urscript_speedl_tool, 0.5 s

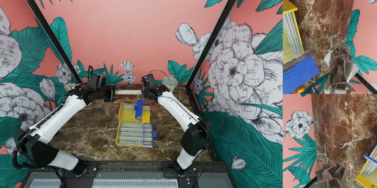R 23 564 485, -24 73 64, 1 66 -75, 8. L -158 537 445, 44 70 57, 1 -64 77, 56. Camera 799, 1 77 64, 100 -1 0

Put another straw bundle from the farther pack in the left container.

speedl(in_tool([0.001, 0.002, 0.001, 0.00, 0.00, 0.00]), a=5) # right
rq_move(244) # right
speedl(in_tool([0.013, 0.000, 0.025, -0.01, -0.01, 0.00]), a=5) # left
rq_move(138) # left
